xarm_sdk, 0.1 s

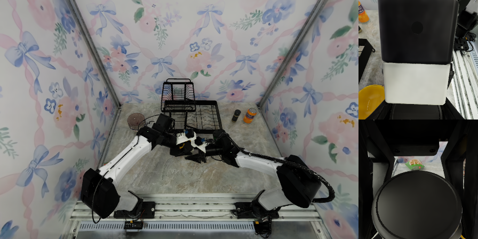R 228 41 185, 0 96 -27, 100 -1 -2, 53. L 228 36 236, -1 -81 -58, -100 0 1, 53. Camera -119 83 882, 63 0 -78, 0 -100 0
right.set_servo_cartesian([227.6, 41.1, 185.4, -176.1, -74.3, 85.8])
right.set_gripper_position(486)
left.set_servo_cartesian([228.5, 36.3, 235.9, 179.3, -54.4, -89.6])
left.set_gripper_position(487)

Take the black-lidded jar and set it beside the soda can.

right.set_gripper_position(116)
left.set_gripper_position(176)
